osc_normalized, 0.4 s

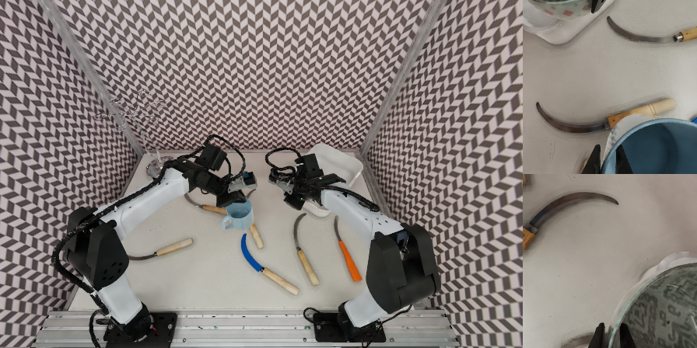R 385 -146 146, 42 34 -84, 84 -49 23, 10. L 348 14 181, 10 -61 -78, -99 -11 -4, 11. Camera -42 -58 798, 63 1 -78, 0 -100 -1

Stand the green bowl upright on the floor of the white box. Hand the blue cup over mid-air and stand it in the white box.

[0.395, -0.498, -0.013, -0.013, 0.005, -0.044, 1.00, 0.048, -0.059, 0.005, -0.008, -0.022, -0.002, 1.00]
